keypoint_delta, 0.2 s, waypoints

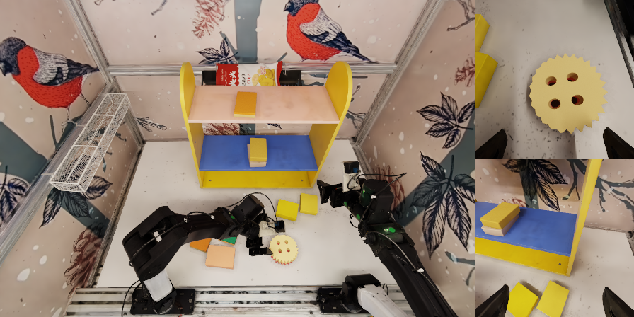R 313 640 433, -20 37 91, 98 0 21, 94. L 109 831 308, 68 74 -4, -7 2 -100, 93. Camera 898, -1 77 64, 100 1 0

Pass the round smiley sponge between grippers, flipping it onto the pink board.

R500500500495501499504501501 L504496494498493484512496492
